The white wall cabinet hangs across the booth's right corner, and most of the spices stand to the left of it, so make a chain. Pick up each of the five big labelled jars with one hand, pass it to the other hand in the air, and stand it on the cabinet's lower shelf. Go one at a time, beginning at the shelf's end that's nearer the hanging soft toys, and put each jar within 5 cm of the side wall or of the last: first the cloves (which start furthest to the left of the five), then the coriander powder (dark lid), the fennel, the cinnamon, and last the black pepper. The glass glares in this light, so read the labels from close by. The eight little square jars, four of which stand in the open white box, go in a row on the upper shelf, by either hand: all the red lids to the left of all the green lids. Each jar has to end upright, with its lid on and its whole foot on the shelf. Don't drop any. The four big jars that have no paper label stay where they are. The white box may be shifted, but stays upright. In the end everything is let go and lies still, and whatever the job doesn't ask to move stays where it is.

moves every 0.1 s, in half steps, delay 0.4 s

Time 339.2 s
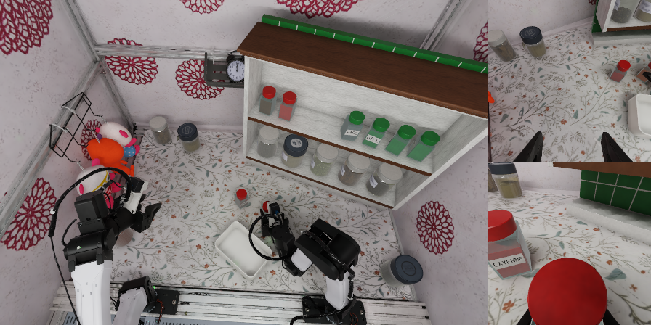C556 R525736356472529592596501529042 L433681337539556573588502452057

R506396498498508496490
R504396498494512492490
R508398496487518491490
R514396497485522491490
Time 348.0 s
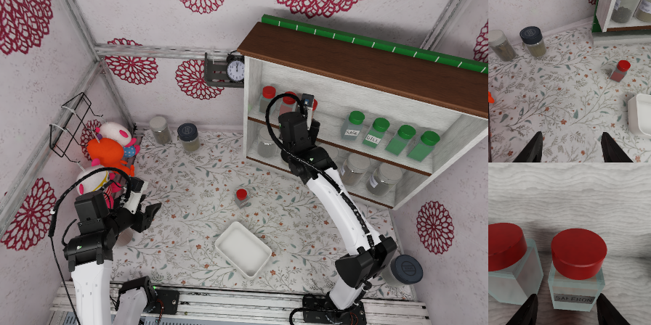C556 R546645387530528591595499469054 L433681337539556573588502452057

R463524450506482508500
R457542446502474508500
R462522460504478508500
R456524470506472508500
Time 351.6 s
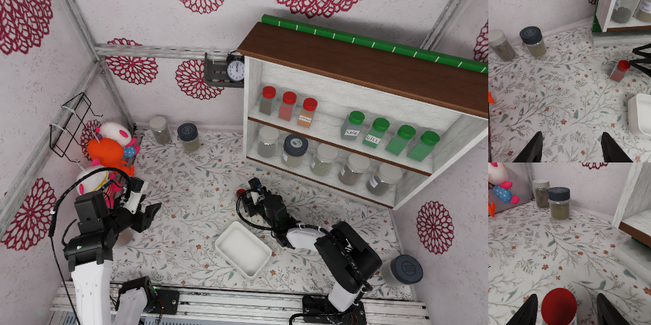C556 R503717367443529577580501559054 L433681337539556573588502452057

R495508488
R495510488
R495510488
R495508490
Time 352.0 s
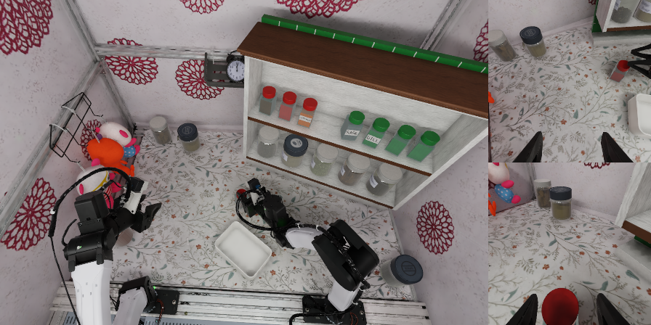C556 R503718367442529576580501560054 L433681337539556573588502452057

R498504494
R496502496
R496500496
R498500498
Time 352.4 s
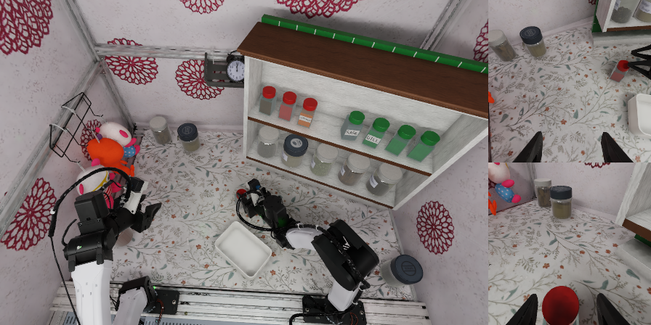C556 R503719366442529576580501561054 L433681337539556573588502452057

hold
hold
hold
R494520500500498500520
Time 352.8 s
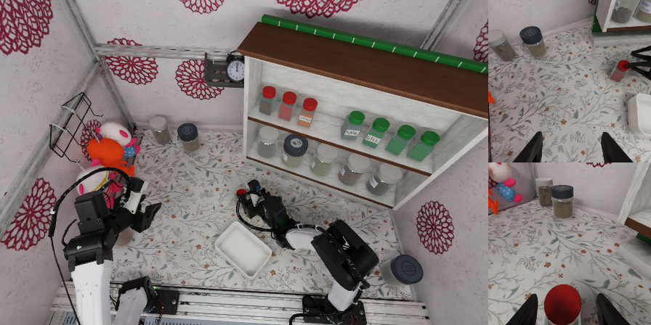C556 R502719366441529575579501561054 L433681337539556573588502452057

R488538499500496502520
R474552509504496504511
R467546516508496506500
R465522522513496509500
R477496521513498511500
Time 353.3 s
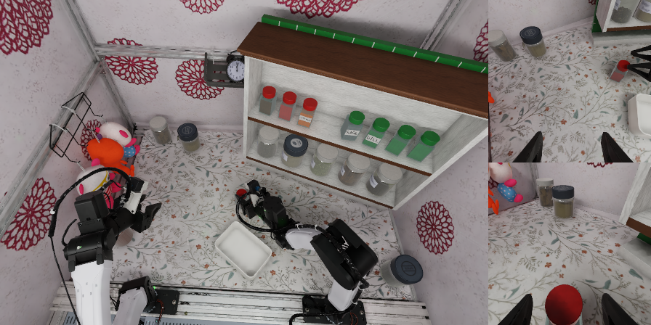C556 R502721366441529575579501562073 L433681337539556573588502452057

R487482519513500511500
R495486512508502508500
R499496510504502504500
R500504508
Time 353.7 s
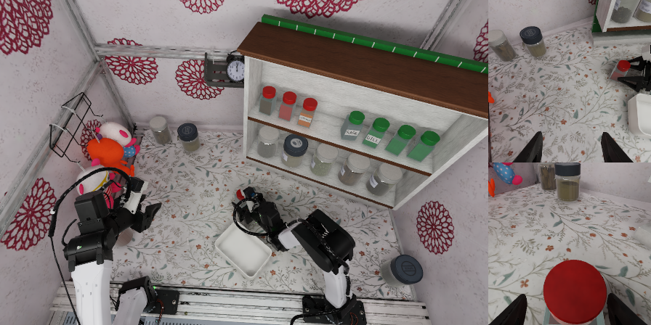C556 R499734366440531573577501563074 L433681337539556573588502452057

R502506508
R502510508500502500500
R504512506
R504508506
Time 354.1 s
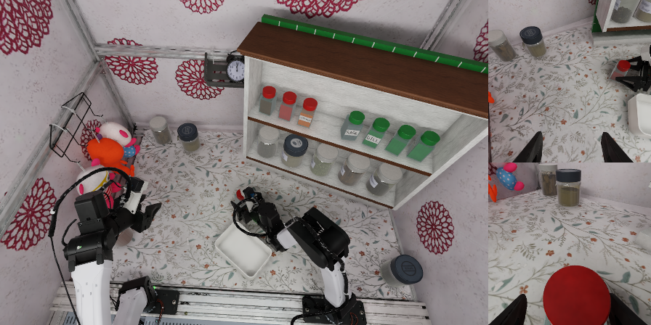C556 R498734367439528574577501564074 L433681337539556573588502452057

R502504506
R502500504
R500498504
R502498504
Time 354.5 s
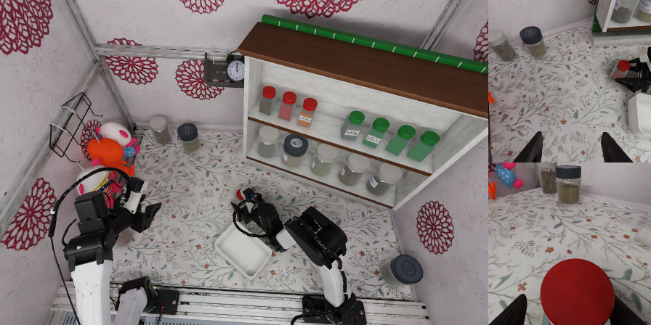C556 R498736367439529574577501563074 L433681337539556573588502452057

R502498504
hold
hold
R500500502500502500460
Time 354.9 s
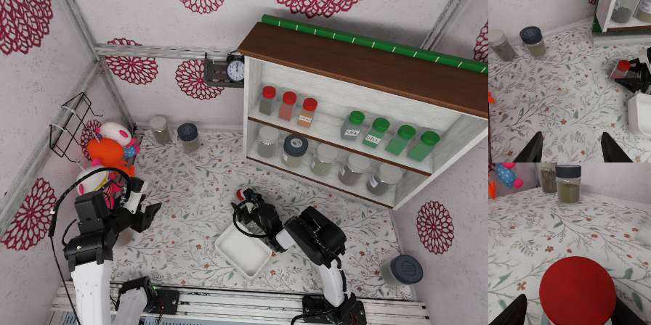C556 R498736367439528574577501564074 L433681337539556573588502452057

R500500502500500500460
R500500502500500500473
R500500502498500500487
R500500502500500500487
R500500502500500500488
hold
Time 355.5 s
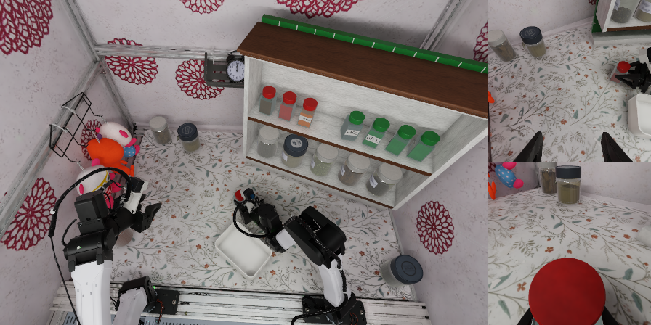C556 R498736367439528574577501564042 L433681337539556573588502452057

hold
R500480500498500500490
R502458500498500498490
R504428500498504498490
R506398502
R518368499504512502490
R530356494506518504490
R545352489504528502490
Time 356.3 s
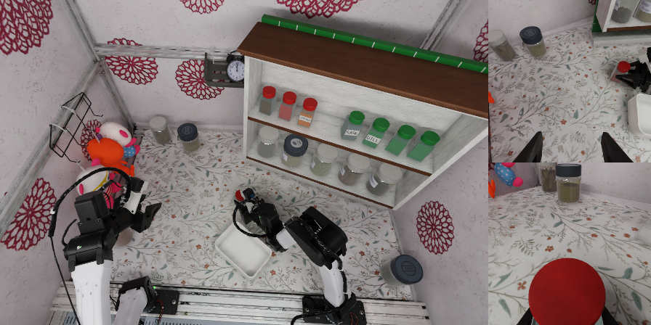C556 R499735366440532573577501563042 L433681337539556573588502452057

R557356485500534502490
R569362480498540502490
R575368476498542502490
R583374473496546500490
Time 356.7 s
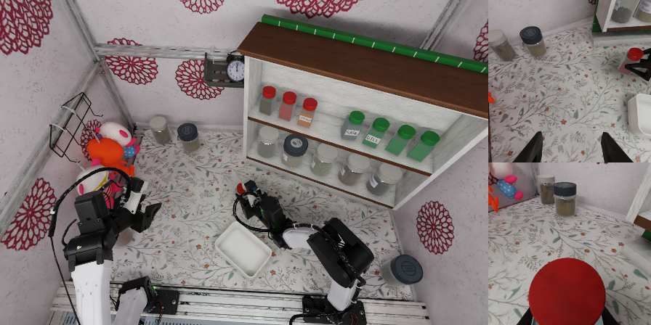C556 R502715366443529577581500559042 L433681337539556573588502452057

R591378473496548500490
R599380472496552500490
R604382470496554500490
R615384474496556500490
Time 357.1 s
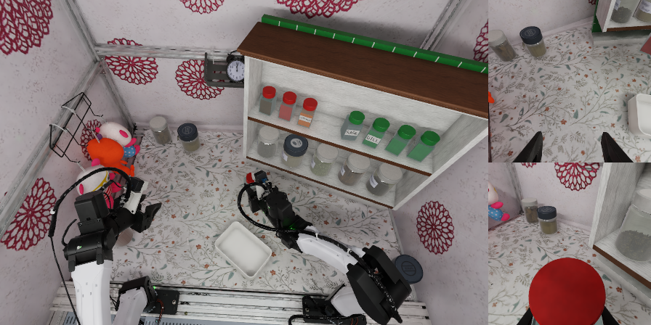C556 R512690362459527587591500542042 L433681337539556573588502452057

R623384477496558500490
R627392485496558498490
R628398491496558496490
R632400501496556496490
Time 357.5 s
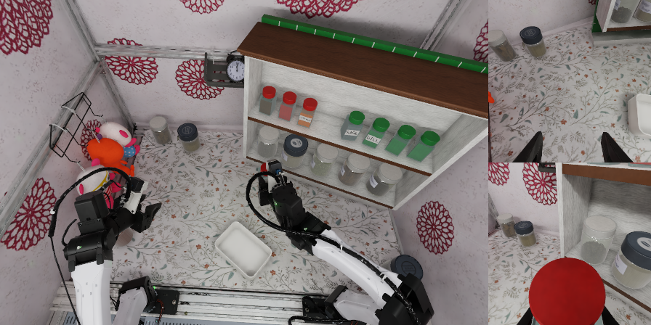C556 R522674360477527593597500524042 L433681337539556573588502452057

R631402507496554496490
R623412519496546498490
R616422528494540498490
R589448523496528498490
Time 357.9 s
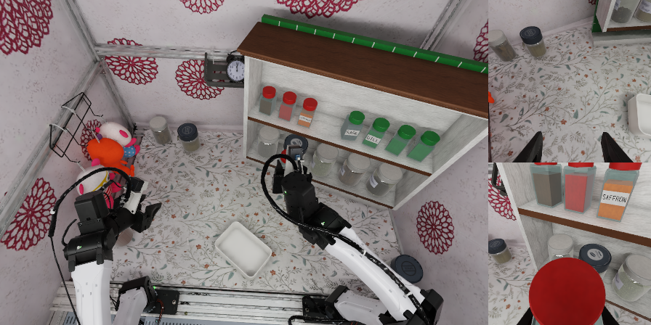C556 R538655360500527596600501499042 L433681337539556573588502452057

R559470513498518500490
R534488502498510500490
R524486501500506500490
R522476503504506502490
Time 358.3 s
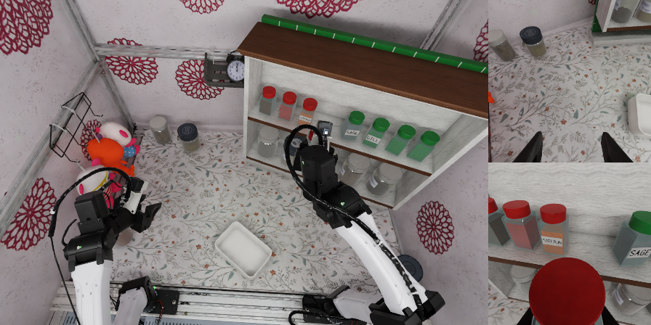C556 R556641367522528593597500477042 L433681337539556573588502452057

R520472501506506502490
R520470501506506504490
R520470501506504502490
R518472497506504502490
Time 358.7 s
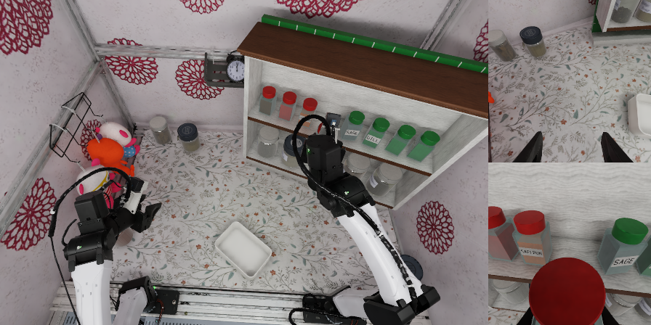C556 R558642369525530592597499474042 L433681337539556573588502452057

R514476493506502502490
R509478489
R509478489
R509478489506502502490
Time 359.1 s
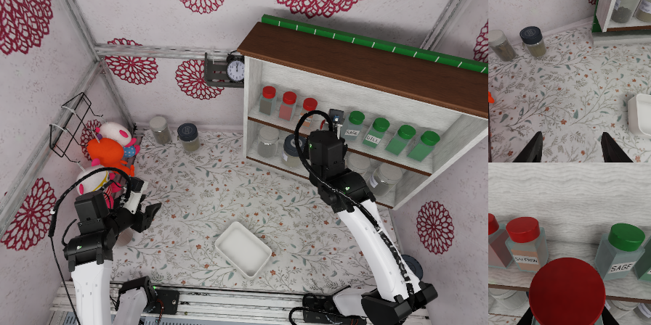C556 R560640371527530591596499472042 L433681337539556573588502452057

R509478489506502502490
R509478489506502502490
R509478489506502502490
R507480490
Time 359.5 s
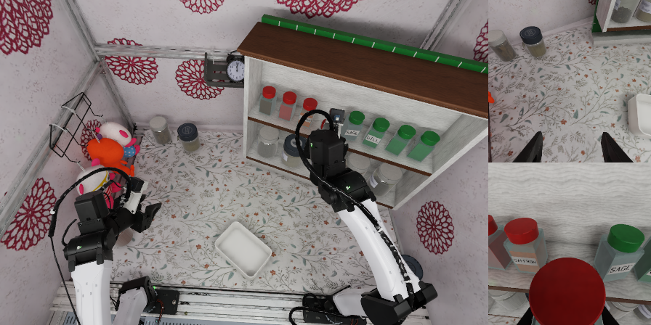C556 R560640371527530592596499472042 L433681337539556573588502452057

R506484492
R504490494
R502496498
hold
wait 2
